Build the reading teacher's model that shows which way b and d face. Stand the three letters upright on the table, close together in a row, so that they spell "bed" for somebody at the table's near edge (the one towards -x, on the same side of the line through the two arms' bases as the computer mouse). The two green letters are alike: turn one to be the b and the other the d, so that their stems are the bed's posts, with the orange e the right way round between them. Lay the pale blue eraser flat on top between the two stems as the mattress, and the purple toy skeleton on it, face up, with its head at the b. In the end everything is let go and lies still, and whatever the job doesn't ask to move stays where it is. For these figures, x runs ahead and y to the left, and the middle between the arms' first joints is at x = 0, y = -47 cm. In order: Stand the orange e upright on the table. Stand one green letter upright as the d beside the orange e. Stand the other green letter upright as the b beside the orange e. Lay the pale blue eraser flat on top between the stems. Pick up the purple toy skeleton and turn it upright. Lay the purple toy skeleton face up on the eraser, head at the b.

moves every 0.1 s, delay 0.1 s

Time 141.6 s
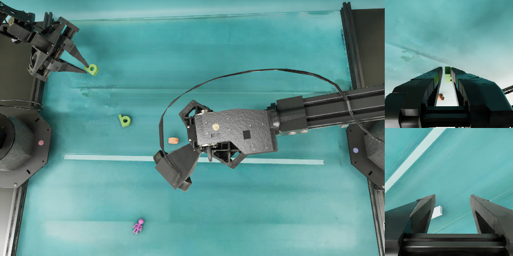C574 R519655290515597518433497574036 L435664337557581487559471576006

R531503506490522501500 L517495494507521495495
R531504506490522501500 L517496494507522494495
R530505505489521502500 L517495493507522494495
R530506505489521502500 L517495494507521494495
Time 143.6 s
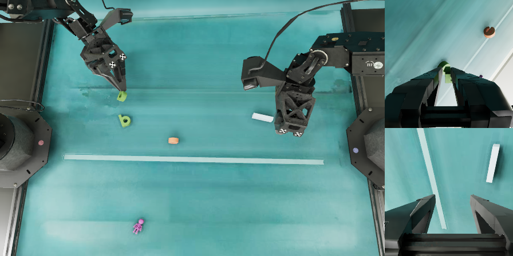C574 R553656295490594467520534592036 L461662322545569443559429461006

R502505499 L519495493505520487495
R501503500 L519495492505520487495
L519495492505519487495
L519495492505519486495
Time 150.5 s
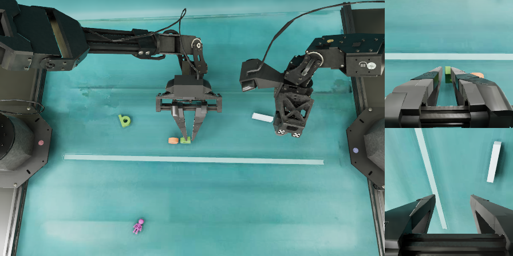C574 R553657295492594466521535591036 L501665290498550414400499501006

L497506501
L498503501
L499502500
hold
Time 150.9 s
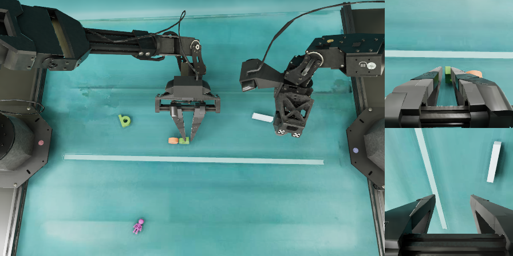C574 R553657295492594466521535591036 L500666290498550413400498501006

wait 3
L500499500500500500517
L500498500500500500517
L500497500500500500513
L500496500
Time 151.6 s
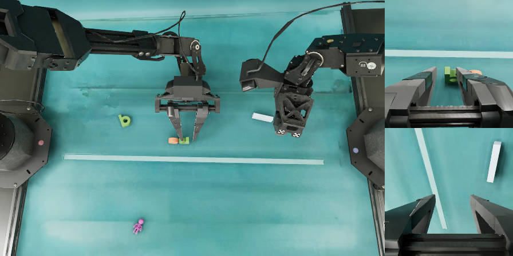C574 R553657295492594466521535591036 L500666290498550413400498501020

L502489503501500499500
L504483507501500498500
L503476510
L504469513502500497500
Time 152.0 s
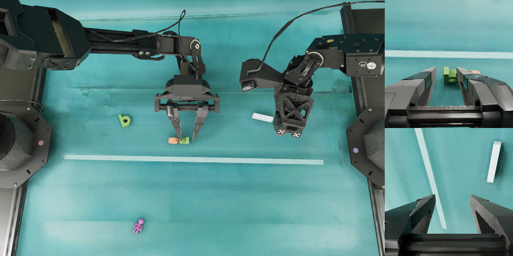C574 R553657295492594466521535591036 L500665290498549413400497501021

L491473516502496497500
L478480519502493497500
L473485519502491498500
L470491518501491499500
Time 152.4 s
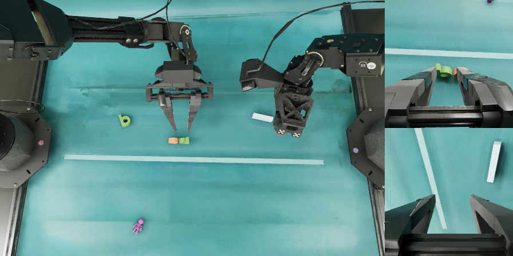C574 R553657295492594466521535591036 L495659296503549413400498496021

L466495516501491499500
L467496515501492499500
L466498516501492499500
L465501516502492499500
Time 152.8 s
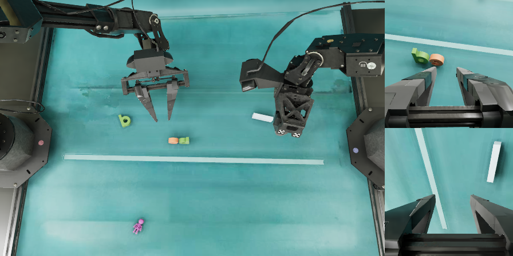C574 R553657295492594466521535591036 L484659301513549414401499485021

L464503515502492499500
L464505515501492499500
L463507515501492500500
L465508514501492500500
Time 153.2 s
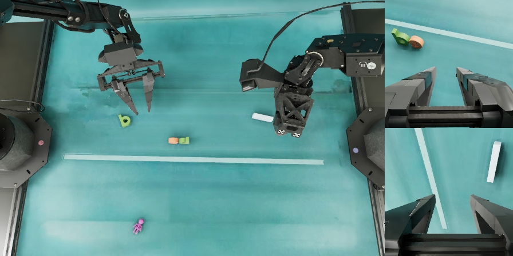C574 R553657295492594466521535591036 L471661307522549416403500475021

L475505509501495500500
L480506507500496500500
L482507505500496500500
L482507506501496500500
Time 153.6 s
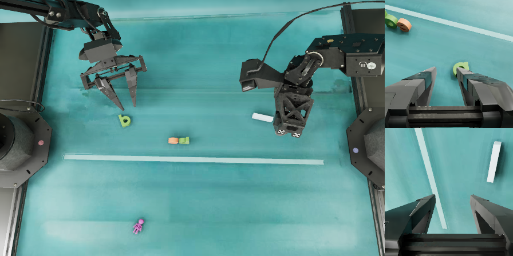C574 R553657295492594466521535591036 L463663310529549418405501467021

L484507506501496501500
L487506504
L489504503500498501500
L490503502
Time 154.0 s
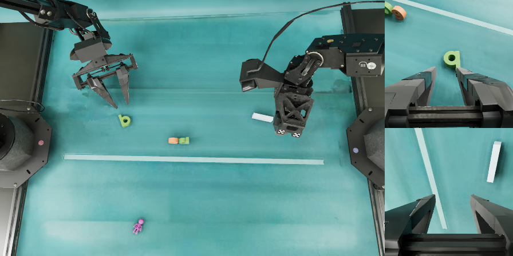C574 R553657295492594466521535591036 L458666312533550420407501463021

L491504502500499500500
L491504502500499500500
L491504502
L492504500
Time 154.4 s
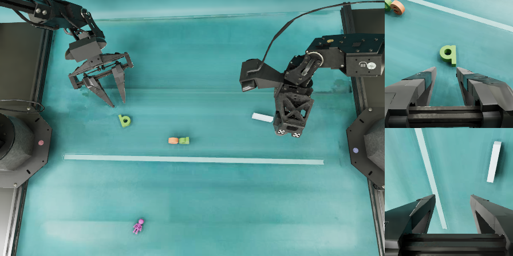C574 R553657295492594466521535591036 L456666314535550421408501460021

L495503498
L497503497
L497502498
L497502498
L497502497
L497502498
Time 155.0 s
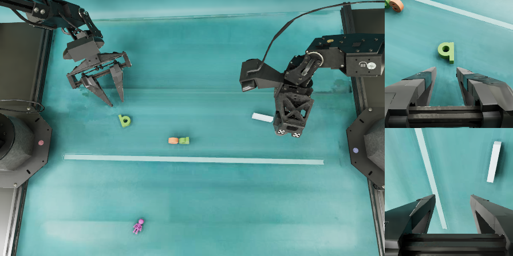C574 R553657295492594466521535591036 L455667314535550421408501460021

L498501498
L499501499
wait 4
L502503493
L504505489501501500500
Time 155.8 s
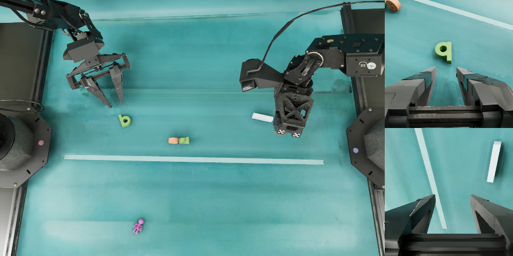C574 R553657295492594466521535591036 L454668313535550420408500460021

L504506489
L505507490
L504508492
L503505495
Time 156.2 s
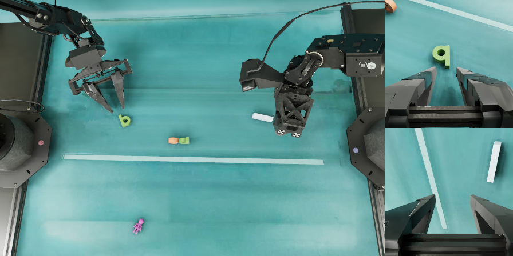C574 R553657295492594466521535591036 L455670310534550420408500461021

L503505495
L503506495
L503506495
L503505494
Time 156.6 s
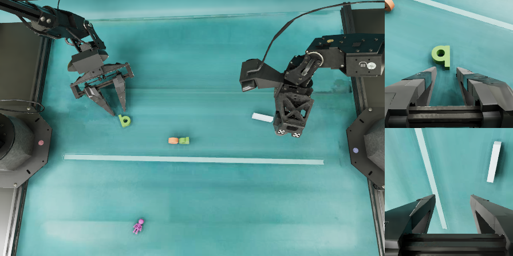C574 R553657295492594466521535591036 L455672309534550420408500461021

L504503492
L503502493
L503501495
L502501498
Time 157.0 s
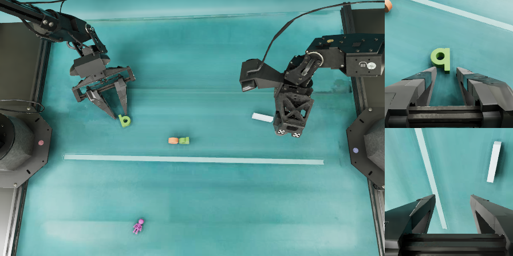C574 R553657295492594466521535591036 L456673307534550420408500461021

L501500498
L501500498
hold
hold
hold
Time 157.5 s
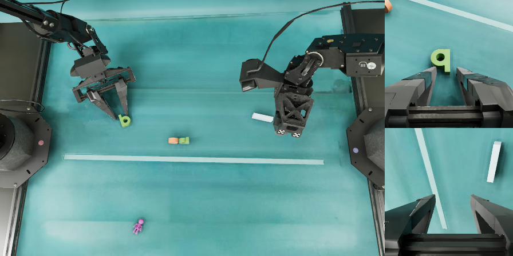C574 R553657295492594466521535591036 L456673307534550420408500461021

hold
hold
L500500500500501500479
L500500500500501500479
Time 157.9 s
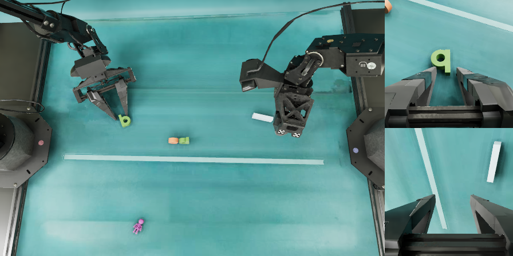C574 R553657295492594466521535591036 L456673307534550420408500461016

L500500500499501500491
L500500500499500500495
L500500501500500500495
L500500501500500500495
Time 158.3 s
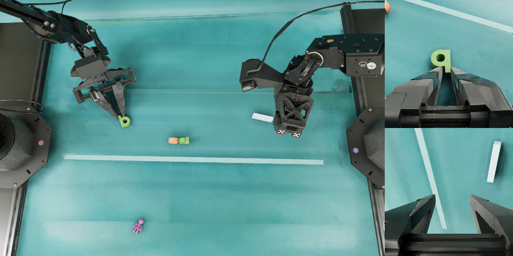C574 R553657295492594466521535591036 L456673306533550420408500462006

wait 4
L501486502501500499495
L501472503
L505473500509501500495
L507483497515503502495
L508491492519504503495
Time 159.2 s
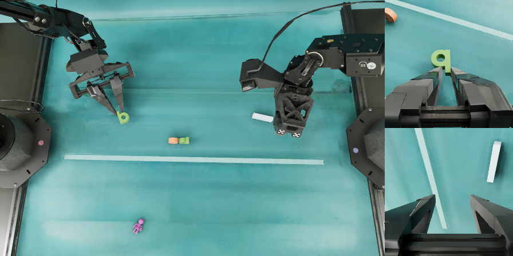C574 R553657295492594466521535591036 L457666307532554422407502463006

L508493490519504504495
L509494491520503503495
L509494491520504503495
L509495491520504504495
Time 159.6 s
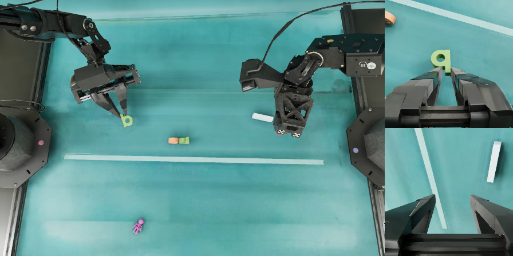C574 R553657295492594466521535591036 L460664304525572435405505469006

L510495491521504504495
L510496491521504503495
L512496491521504502495
L512497491521504502495
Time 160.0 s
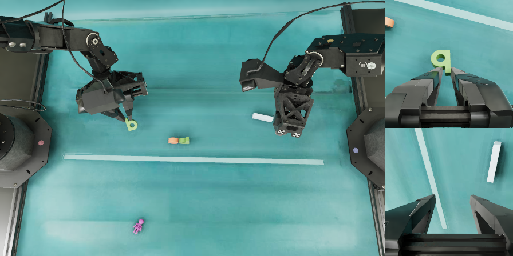C574 R553657295492594466521535591036 L463663301518587454403506475006

L513496492521504502495
L515495492522505502495
L517494493522505502495
L519495493522506501495
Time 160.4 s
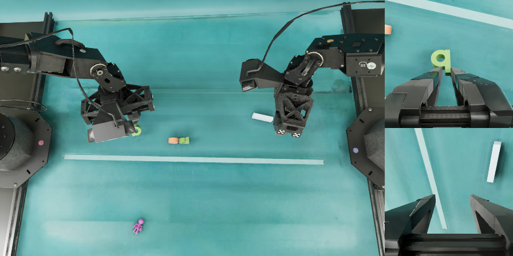C574 R553657295492594466521535591036 L466664297509597476402505481006

L519495493522506501495
L519496493523506501495
L518498492522506501495
L517499492522506502495
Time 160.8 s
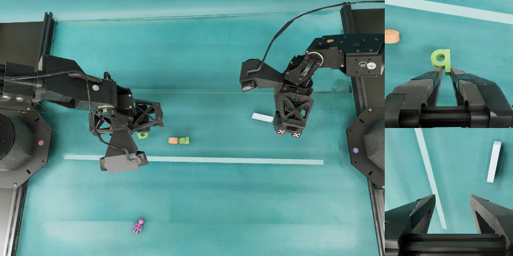C574 R553657295492594466521535591036 L471663295504600503401504488006

L517499492521506502495
L513499494514505501495
L512499496513504501495
L512499497513503500495
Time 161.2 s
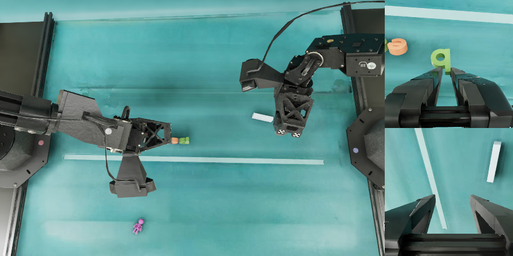C574 R553657295492594466521535591036 L474663292501597524400502495006

L513499494514503500495
L510498495509503500495
L510499496509503500495
L511500496511503500495
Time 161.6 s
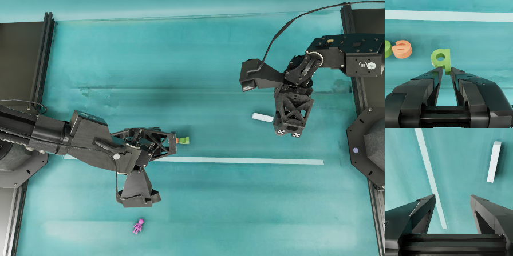C574 R553657295492594466521535591036 L476664291499592538400499498006

L511500494513503500495
L510499494510503500495
L508498497505502499495
L506497499
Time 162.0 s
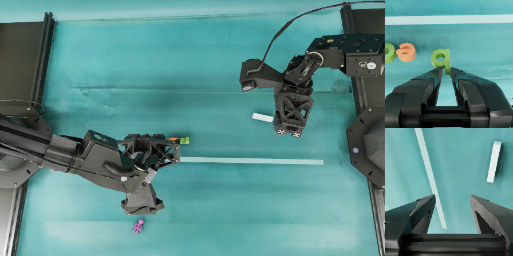C574 R553657295492594466521535591036 L478665290497587550400497501006

L505498499
L505498498
L505498498
L505498499
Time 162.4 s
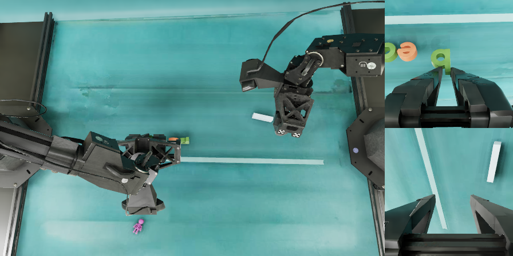C574 R553657295492594466521535591036 L478664290498586551400497501006

L503498499
L502499499
hold
hold
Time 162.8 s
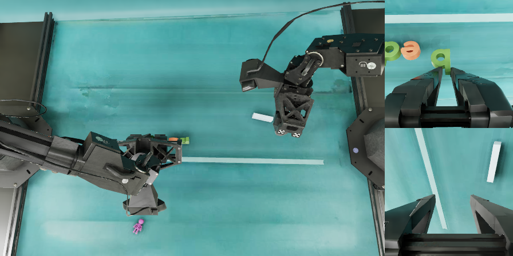C574 R553657295492594466521535591036 L479664290499586550400498501006

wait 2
L503502501
L506503502500500501495
L506505503
L506505504
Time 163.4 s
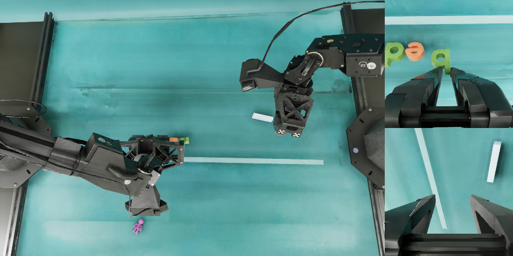C574 R553657295492594466521535591036 L481664290500586550400499501006

L503505504
L502504505
L502504504
L502505504
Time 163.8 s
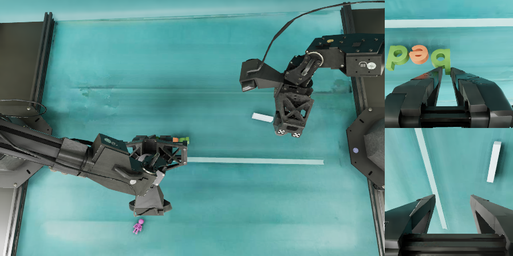C574 R553657295492594466521535591036 L482666290499586550400498501006

L502505503
L501504503
L500502503
L500501504
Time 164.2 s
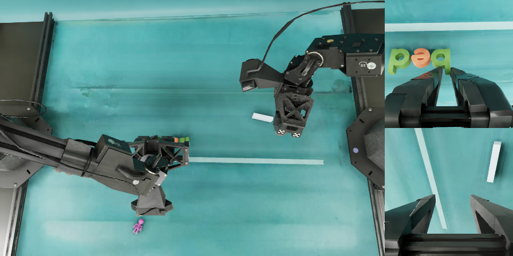C574 R553657295492594466521535591036 L483667290499586550400498502006

L500501503
L499501503
L500501503
L500501503
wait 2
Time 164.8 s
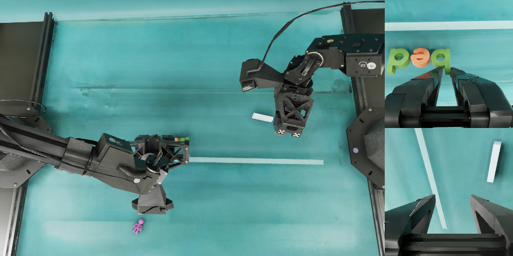C574 R553657295492594466521535591036 L483667291499586550400498501006

hold
hold
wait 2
R500500500500500500520 L500498500500500501514
R501500500500500500520 L500497500500500501513
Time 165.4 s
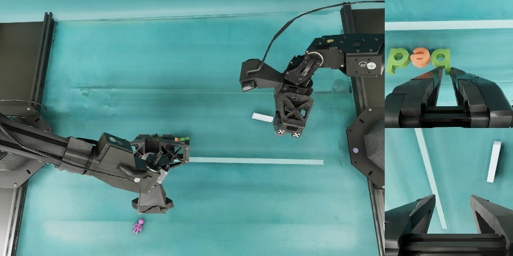C574 R553657295492594466521535591040 L483667291499586550400497501007

R500500500500500500511 L500497499500499500509
L499498499
R500500501 L500492497
L501486495499500499500
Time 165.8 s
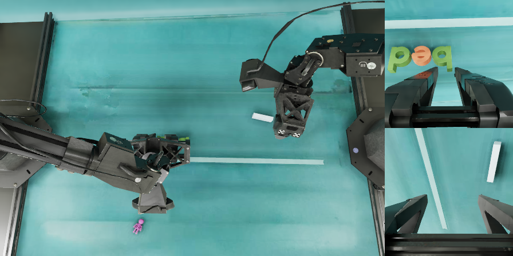C574 R553657295492594466521535591055 L483667291498586551400497501017

L500479494
R500500501 L500473492
R499499502 L497475484497493496500
R499499503 L492480476494487495500
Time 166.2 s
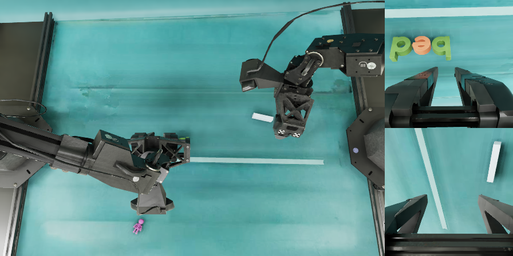C574 R553657295492594466522535591055 L483661290497586550400497500017

R499500504 L489484472492482493500
R498499504 L487486470491481493500
R497499505 L487488469491481493500
R496499505 L486488467491481494500
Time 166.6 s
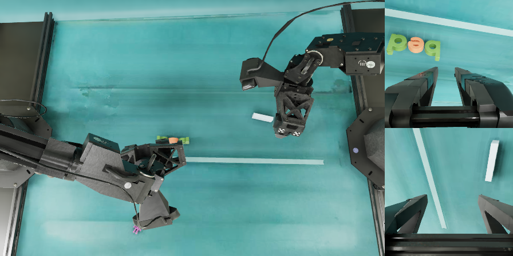C574 R554658296492594465522535591055 L479657282493590542402502478017

R496499506 L486489466491481494500
R496499507 L485490466491481493500
R496499508 L485493466491481493500
R495499508 L482495467490481494500
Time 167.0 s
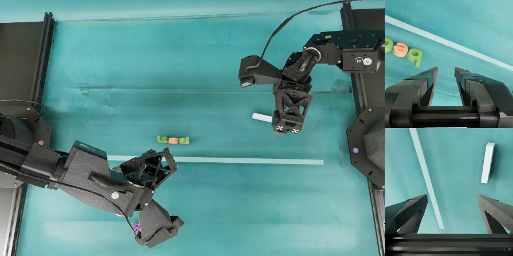C574 R553658297492594465522535591055 L475655271491595531411506455017

R495500509 L481498468490482495500
R495501510 L481499468491482495500
R495502510 L481501468491481495500
R495502511 L482502470491482495500
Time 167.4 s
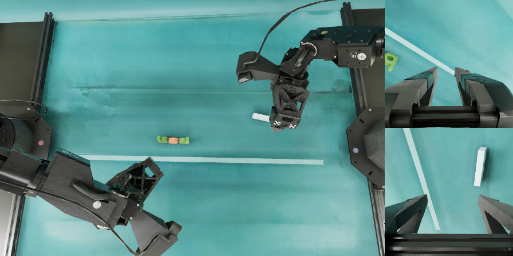C574 R552658300493594465522535591055 L470655261492598519425506434017

R496501508 L487502480494488496500
R496501508 L488502483495490497500
R496502507 L488503483495489497500
R495502508 L488503482494489497500
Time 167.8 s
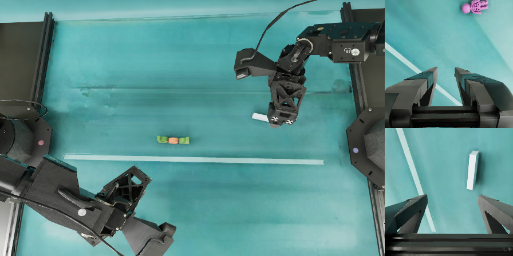C574 R551660303493593465522535591055 L466656254494599511438505422017

R496501507 L490502487496493498500
R496500507 L492502490496494498500
R496501506 L492502491497493498500
R496501506 L492502491497493498500
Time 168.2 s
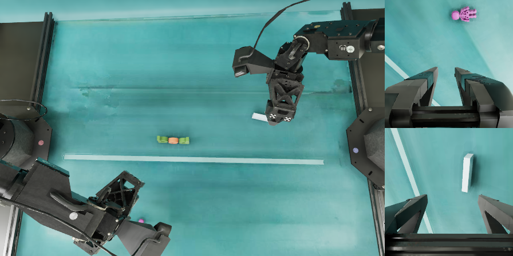C574 R551660304493593465522536591055 L465657250496600506446503416017

R496501506 L492502490497494498500
R496501506 L492502490496494498500
R496502506 L492502490496494498500
R496500505 L493502493497496499500
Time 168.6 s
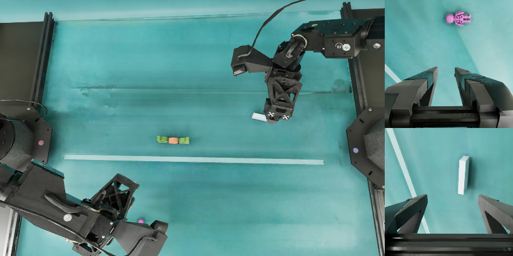C574 R551661306493593465522536591055 L463658248498600502453501412017

R497499503 L494501496
R497498503 L495500498
R497498502 L495500498
R497499502 L496499498
R497498502 L496499498
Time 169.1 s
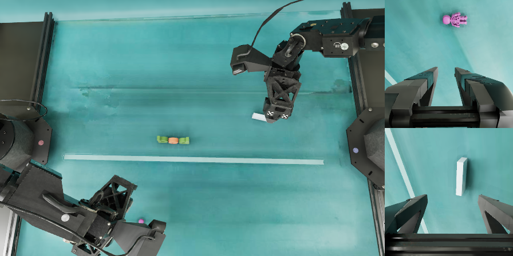C574 R550662306493593465522536591055 L463658247499600501455500411017

R498499501 L496500498
R499499501 L497500499
hold
hold
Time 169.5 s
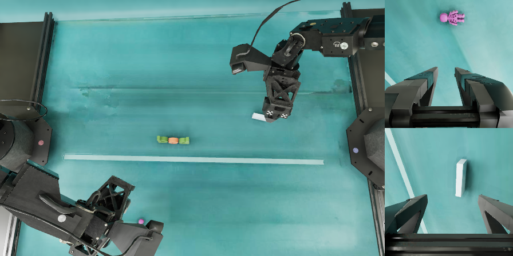C574 R550662306492594465522535591055 L462658246499600500455500411017

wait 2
R499507496
R498512493500501500500
R499515490
R502513489
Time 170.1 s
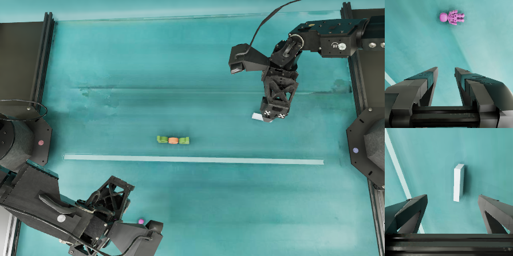C574 R548663307490594467522535591055 L462658246499600500455500411017

R503512489
R503511491
R503512490
R503511491
